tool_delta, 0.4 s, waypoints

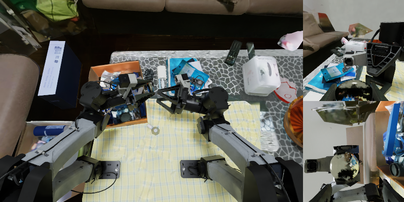R 32 491 202, -97 1 23, 0 100 -5, 73. L -6 465 225, 95 -1 30, 30 0 -95, 47. Camera 698, 0 93 36, 100 0 0

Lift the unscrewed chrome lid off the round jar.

R517480533501503497499 L484506498497497498493
